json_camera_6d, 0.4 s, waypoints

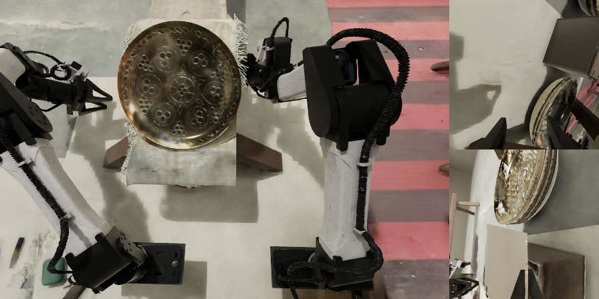R 31 -253 713, -62 -41 67, 58 34 75, 3. L -361 -144 690, 67 6 74, 68 -44 -58, 42. Camera 699, -1 -36 -93
{"right": {"position": [0.031, -0.253, 0.713], "rotation": [0.532, -0.847, -0.027, 0.575, 0.338, 0.745], "gripper": 0.003}, "left": {"position": [-0.361, -0.144, 0.690], "rotation": [-0.291, -0.895, 0.339, 0.681, -0.442, -0.584], "gripper": 0.042}}

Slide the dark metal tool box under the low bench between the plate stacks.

{"right": {"position": [-0.004, -0.288, 0.699], "rotation": [0.420, -0.906, -0.056, 0.537, 0.199, 0.820], "gripper": 0.000}, "left": {"position": [-0.361, -0.144, 0.690], "rotation": [-0.291, -0.895, 0.338, 0.682, -0.441, -0.583], "gripper": 0.042}}
